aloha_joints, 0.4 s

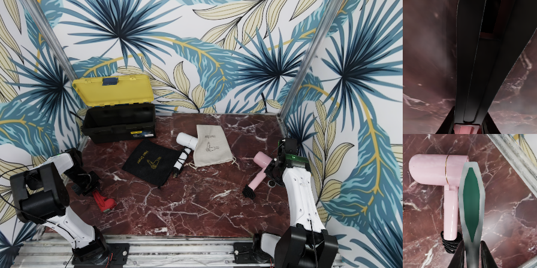R joints -13 70 59 -60 7 26, 252 -385 147, 28 -19 -94, -65 -76 -4, 15. L joints 25 101 59 -57 5 -26, 239 400 14, -11 -14 -98, 77 -63 0, 27. Camera -111 -58 886, 62 -2 -78, -1 -100 2
[0.444, 1.759, 1.037, -0.988, 0.086, -0.447, 0.30, -0.235, 1.219, 1.037, -1.044, 0.118, 0.450, 0.17]

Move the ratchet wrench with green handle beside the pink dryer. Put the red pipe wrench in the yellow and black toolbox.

[0.440, 1.670, 1.204, -1.232, 0.064, -0.435, 0.00, -0.235, 1.219, 1.037, -1.044, 0.118, 0.450, 0.00]
